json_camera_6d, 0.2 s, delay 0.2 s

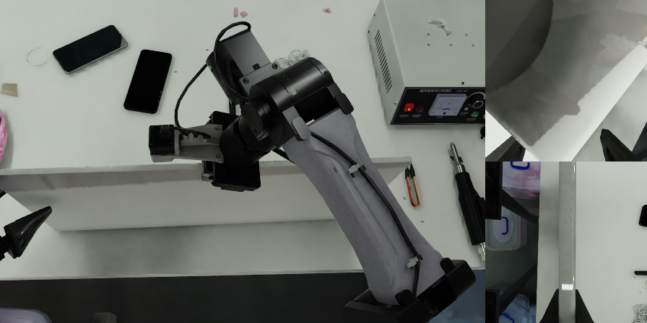R -49 16 638, -48 37 80, -6 -92 39, 10. L -334 56 680, 61 -51 61, 75 62 -24, 73. Camera 856, 6 -44 -90
{"right": {"position": [-0.049, 0.016, 0.638], "rotation": [-0.876, -0.138, -0.463, -0.062, -0.918, 0.391], "gripper": 0.010}, "left": {"position": [-0.334, 0.056, 0.680], "rotation": [0.258, -0.600, -0.757, 0.748, 0.620, -0.237], "gripper": 0.073}}

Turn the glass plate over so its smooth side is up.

{"right": {"position": [-0.070, 0.036, 0.630], "rotation": [-0.828, -0.161, -0.537, -0.144, -0.865, 0.480], "gripper": 0.000}, "left": {"position": [-0.332, 0.051, 0.676], "rotation": [0.241, -0.584, -0.775, 0.746, 0.623, -0.237], "gripper": 0.057}}
